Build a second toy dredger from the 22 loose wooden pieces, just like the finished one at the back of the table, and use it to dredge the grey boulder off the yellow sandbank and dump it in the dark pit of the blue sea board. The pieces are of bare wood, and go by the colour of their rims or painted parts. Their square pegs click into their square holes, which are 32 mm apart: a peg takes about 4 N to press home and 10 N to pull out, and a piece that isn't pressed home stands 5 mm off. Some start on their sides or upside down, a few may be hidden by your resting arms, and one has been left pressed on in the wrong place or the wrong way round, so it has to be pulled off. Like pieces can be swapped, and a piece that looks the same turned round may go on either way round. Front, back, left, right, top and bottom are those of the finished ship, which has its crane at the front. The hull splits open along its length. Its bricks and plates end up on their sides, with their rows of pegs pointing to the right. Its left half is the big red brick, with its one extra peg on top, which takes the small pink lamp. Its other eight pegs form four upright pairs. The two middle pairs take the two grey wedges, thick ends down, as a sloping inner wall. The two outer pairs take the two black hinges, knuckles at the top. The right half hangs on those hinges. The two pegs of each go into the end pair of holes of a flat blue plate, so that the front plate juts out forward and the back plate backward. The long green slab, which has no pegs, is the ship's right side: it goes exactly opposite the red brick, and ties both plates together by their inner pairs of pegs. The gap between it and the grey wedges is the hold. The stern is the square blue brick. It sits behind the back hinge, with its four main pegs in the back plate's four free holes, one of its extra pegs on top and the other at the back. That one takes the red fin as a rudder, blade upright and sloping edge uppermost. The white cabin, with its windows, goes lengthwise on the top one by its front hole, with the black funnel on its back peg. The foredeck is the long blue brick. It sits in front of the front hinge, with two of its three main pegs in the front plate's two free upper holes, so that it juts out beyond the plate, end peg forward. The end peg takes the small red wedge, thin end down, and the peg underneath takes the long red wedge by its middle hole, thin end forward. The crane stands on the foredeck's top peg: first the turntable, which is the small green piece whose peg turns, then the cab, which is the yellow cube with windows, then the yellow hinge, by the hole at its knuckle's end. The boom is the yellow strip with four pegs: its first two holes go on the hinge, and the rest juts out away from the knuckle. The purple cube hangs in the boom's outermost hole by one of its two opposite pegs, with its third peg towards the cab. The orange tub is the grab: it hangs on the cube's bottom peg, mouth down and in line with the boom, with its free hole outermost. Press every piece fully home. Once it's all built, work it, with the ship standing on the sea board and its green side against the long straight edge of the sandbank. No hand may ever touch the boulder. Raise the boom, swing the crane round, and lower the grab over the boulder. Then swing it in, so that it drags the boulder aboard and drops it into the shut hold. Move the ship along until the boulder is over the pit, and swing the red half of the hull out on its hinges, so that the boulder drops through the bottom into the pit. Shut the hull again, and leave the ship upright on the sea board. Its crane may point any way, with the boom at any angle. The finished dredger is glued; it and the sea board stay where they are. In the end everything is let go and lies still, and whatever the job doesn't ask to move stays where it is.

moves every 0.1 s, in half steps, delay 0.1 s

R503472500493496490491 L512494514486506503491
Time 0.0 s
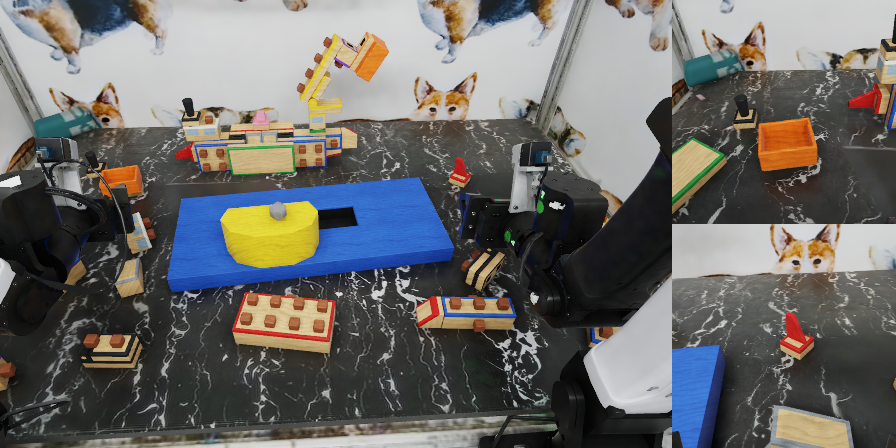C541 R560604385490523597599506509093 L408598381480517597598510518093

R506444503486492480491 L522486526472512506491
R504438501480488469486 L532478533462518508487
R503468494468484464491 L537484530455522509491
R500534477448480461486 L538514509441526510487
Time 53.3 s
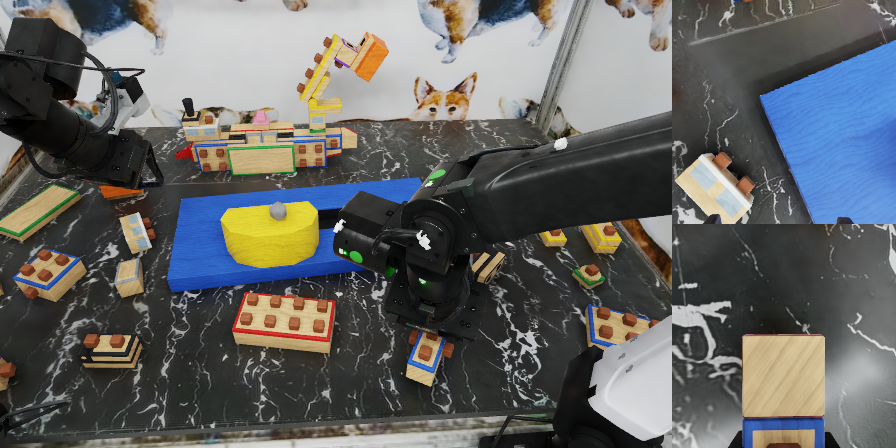C541 R533619335519594528590495456032 L430594382522582553596492472051

R496518518517502503490
R497516517516502501490
R497514517516502501490
R497514517516502501490
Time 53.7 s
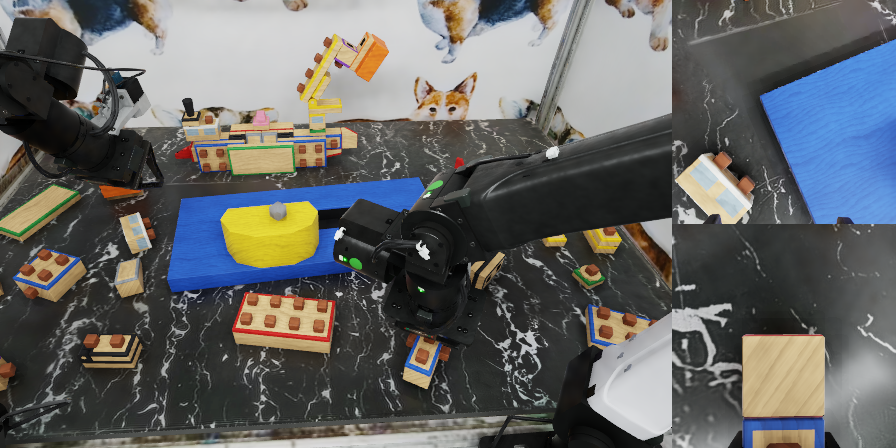C541 R532621336519594529589496455032 L430594382522582553596492472051

R500512514514502500490
R500510514514500500490
R500508514514500500490
R500508514514500500490
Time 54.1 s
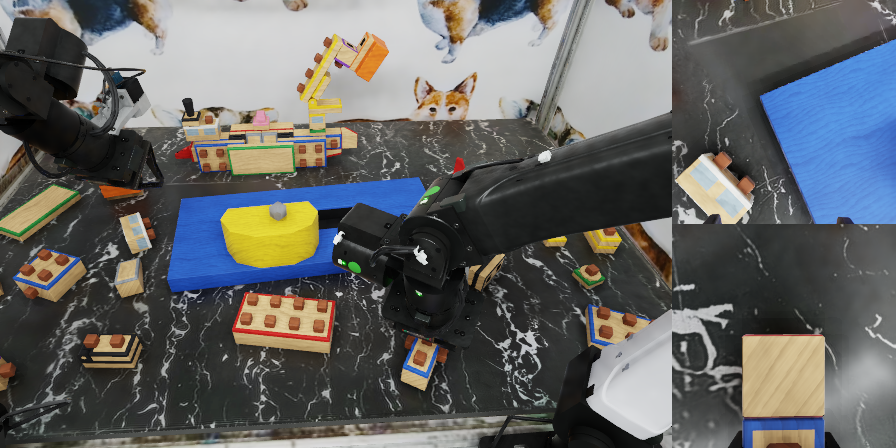C541 R532622336518594529589496455032 L430594382522582553596492472051

R500506514514500500490
R502506513514500500490
R502506513513500501490
R500506514511502500490
R502506513511502500490
R502506513511502500490
R502506513511502500490
R500506514513502501490
R500506514513502501490
R502506513511500500490
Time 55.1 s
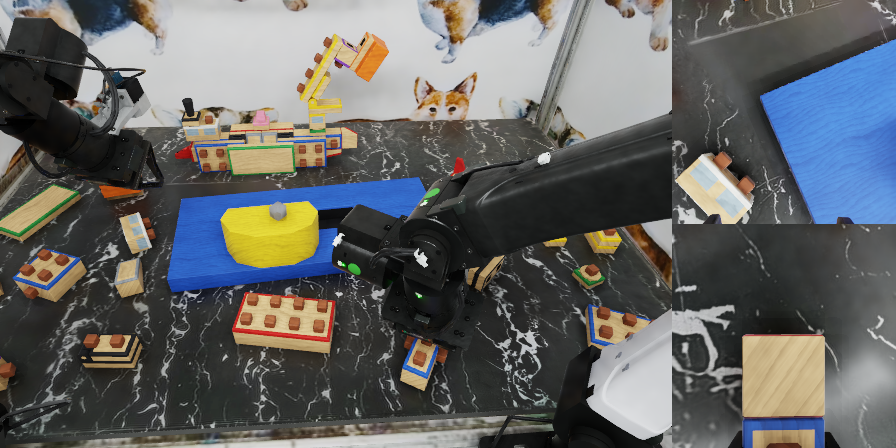C541 R532623336519594530589497455032 L430594382522582553596492472051

R500502506506500500490
R501500499499500499490
R501500499500500500520
R500500500500500500520
R499500499500500500518
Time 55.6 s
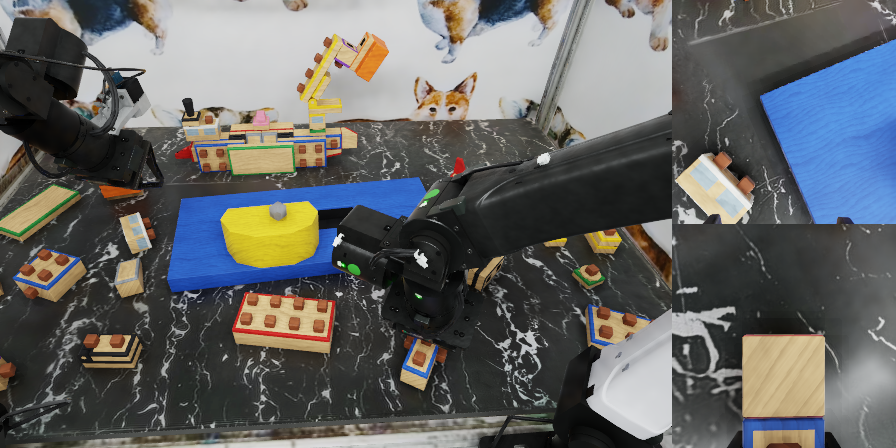C541 R532623336519594530589497455050 L430594382522582553596492472051

hold
hold
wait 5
R497480494
R493460487
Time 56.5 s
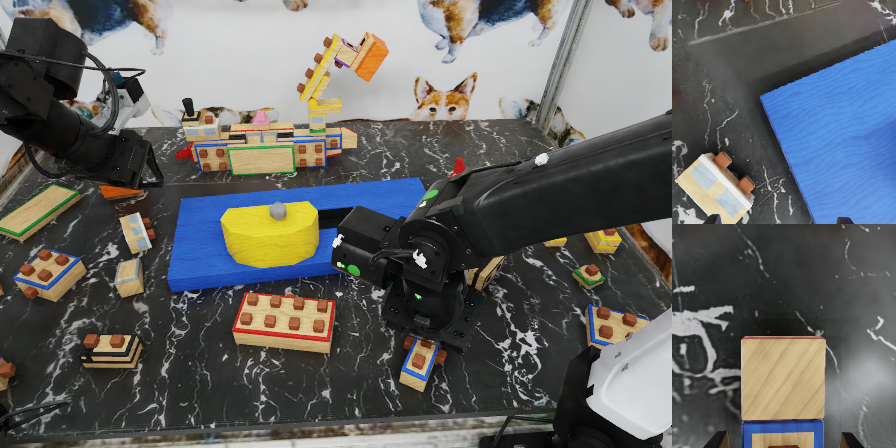C541 R532622335520594529589495455050 L430594382522582553596492472051

R488444483
R487436482
R494438477
R500440475
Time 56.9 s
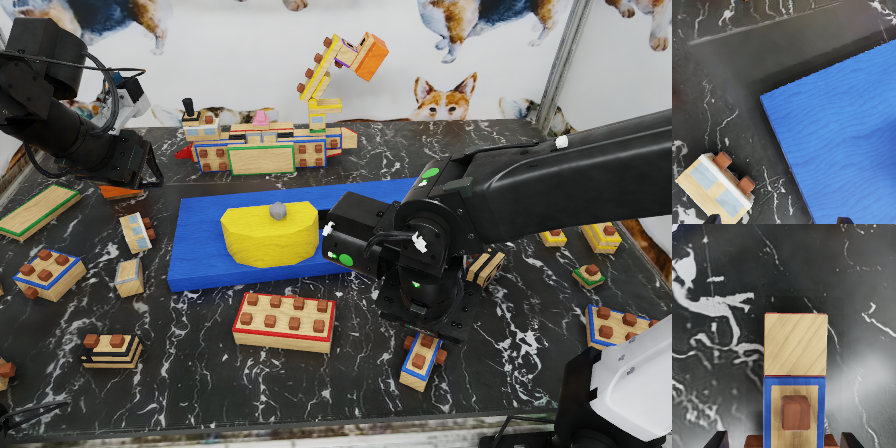C541 R528613333517594531590498456050 L430594382522582553596492472051

R497438514487496493510
R494434552477490489510
R497448581472484489515
R506470581469474489510
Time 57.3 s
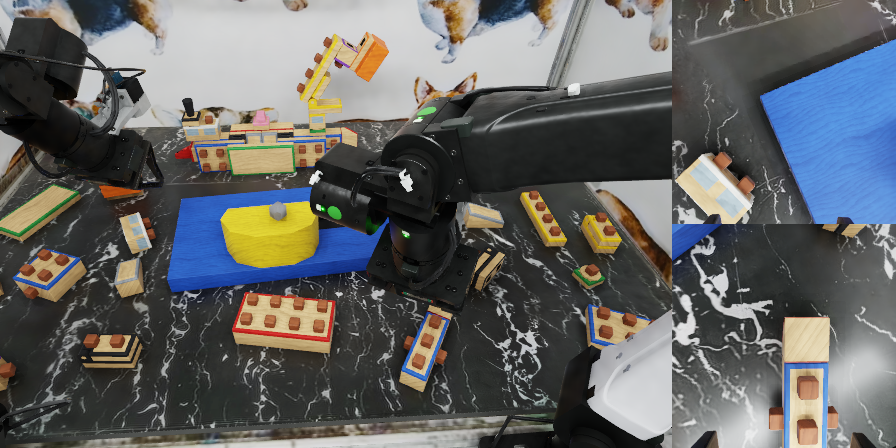C541 R526602343519595524589493455067 L430594382522582553596492472051

R514488566469470489505
R518492565472468495510
R517494569473468499510
R521496570476470502505
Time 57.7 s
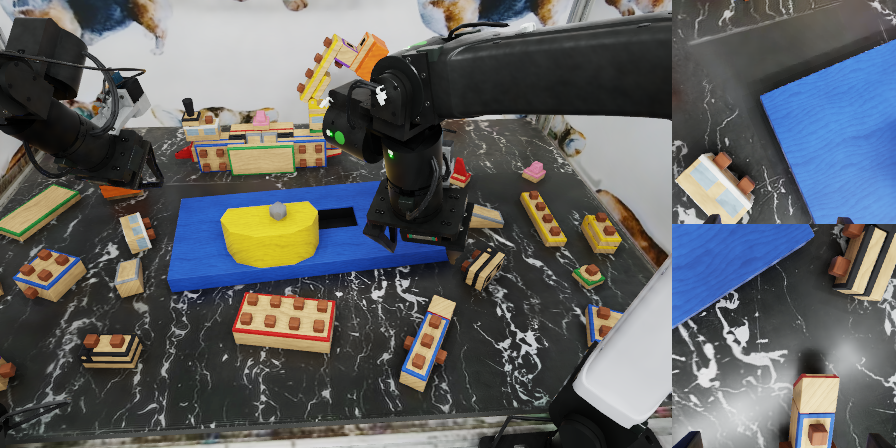C541 R529601354520597514592486463079 L430594382522582553596492472051

R524498573479470505510
R530502570480470506510
R531504569482472507505
R535506567486472509500
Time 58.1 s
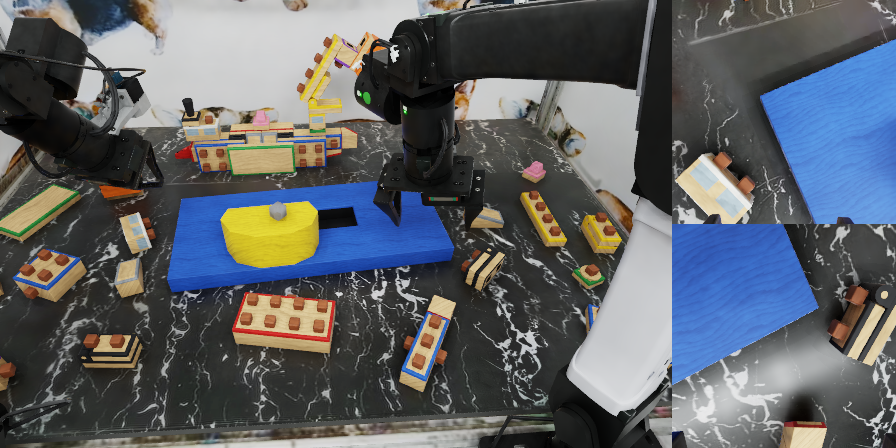C541 R535601368517598506595485474089 L430594382522582553596492472051

R538508567487474510500
R541510564487474510500
R545512566489474512500
R549514564490474513500
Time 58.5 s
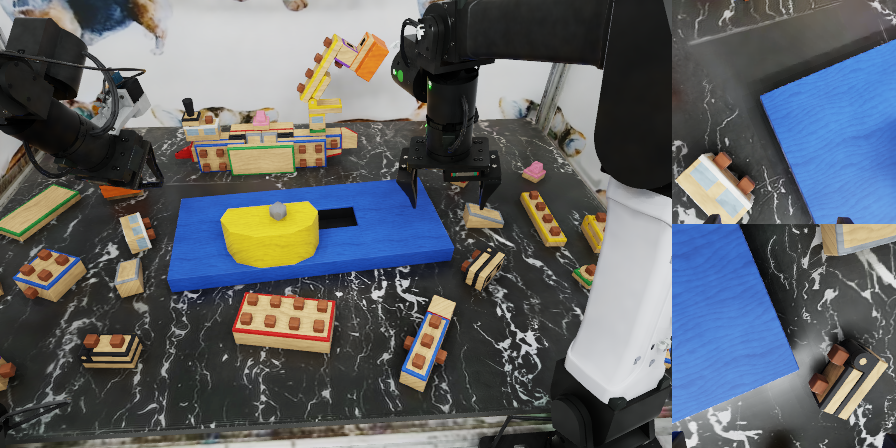C541 R542602378513599502597488480089 L430594382522582553596492472051

R552514558493476513500
R555516556495476511500
R555518553496476513500
R550520549496478513500
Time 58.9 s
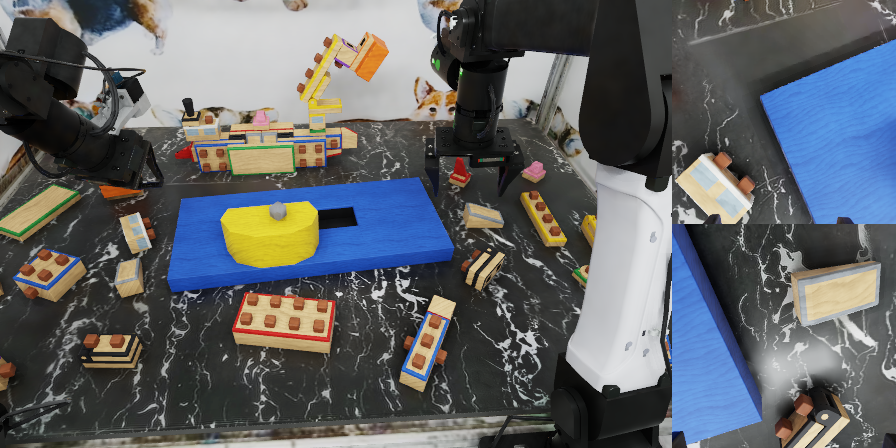C541 R554604388508600499599492488089 L430594382522582553596492472051

R535516536497482511500
R527518529499482510500
R523518525500484508500
R522518526503486508500
